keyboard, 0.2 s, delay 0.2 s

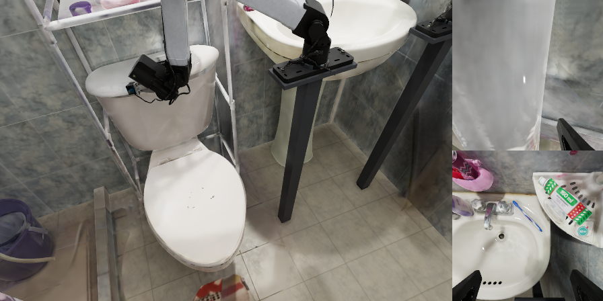R 468 96 1026, -18 88 44, 92 0 38, 95. L -248 504 794, -26 31 91, -13 -95 29, 60. Camera 412, -5 75 66, 100 7 0

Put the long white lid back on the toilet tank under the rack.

L> d1 f1 s3 k3 l1 z15
